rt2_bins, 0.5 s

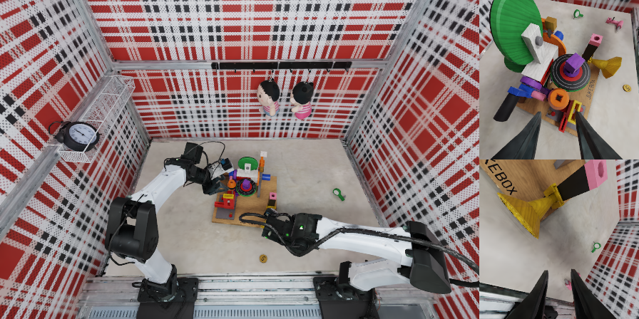R 177 -142 135, 56 -20 -80, 61 -55 57, 35. L 343 116 168, 18 -69 -70, -97 -26 0, 52. Camera -126 56 880, 64 0 -77, -1 -100 0

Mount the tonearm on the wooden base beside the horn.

0 127 82 118 147 148 79 158 128 128 128 128 128 128 114
